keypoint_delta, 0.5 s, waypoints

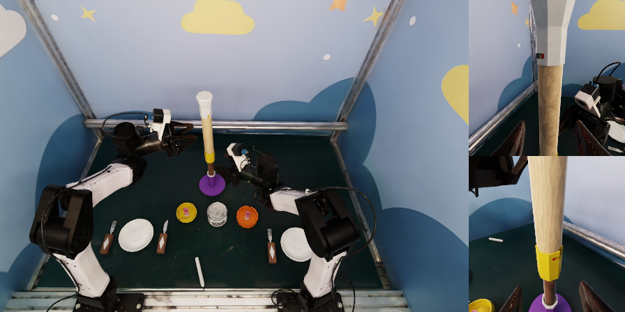R -29 684 540, -84 10 54, 54 1 84, 58. L -125 555 555, 95 -10 31, 31 0 -95, 55. Camera 885, 2 77 64, 100 -2 0

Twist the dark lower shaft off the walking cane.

R500501500498500496503501503 L548495512501500505494502512
